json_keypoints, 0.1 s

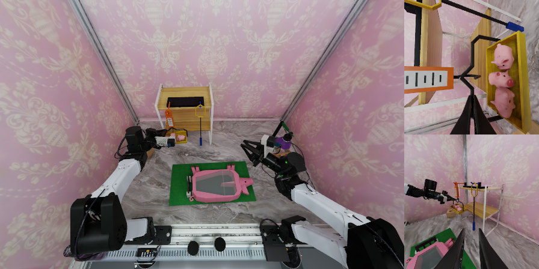R 308 -125 291, 61 78 12, 79 -62 -1, 25. L 426 263 242, 86 -42 -29, -33 -2 -94, 6. Camera -51 64 797, 63 0 -77, 0 -100 0
{"right": {"points": [233.9, -219.0, 276.3, 289.8, -111.4, 290.9, 325.3, -139.3, 290.4]}, "left": {"points": [322.4, 312.7, 277.5, 421.3, 262.4, 230.0, 429.9, 263.0, 254.1]}}

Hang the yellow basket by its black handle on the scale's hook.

{"right": {"points": [233.9, -218.9, 276.2, 289.9, -111.4, 291.1, 325.4, -139.3, 290.5]}, "left": {"points": [324.3, 311.7, 263.9, 423.6, 261.0, 218.3, 430.5, 261.6, 237.0]}}
